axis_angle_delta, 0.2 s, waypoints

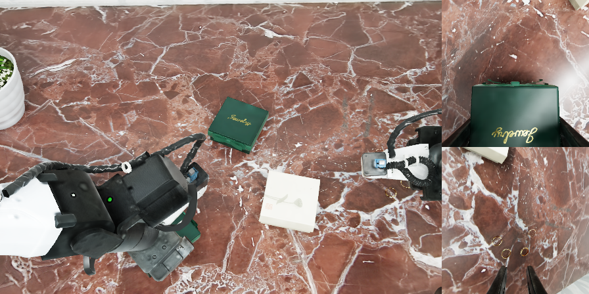R 255 -306 93, 44 18 -88, 89 1 45, 23. L 171 76 60, 36 -21 -91, -73 -67 -14, 84. Camera -119 -12 727, 55 0 -83, -1 -100 0

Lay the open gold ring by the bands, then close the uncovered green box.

right position: -0.1 0.0 0.0; rotation: -0.80 -0.48 -0.35 0.4; gripper: 2.4
left position: 0.0 1.0 -0.6; rotation: -0.91 0.21 0.36 0.6; gripper: 8.2
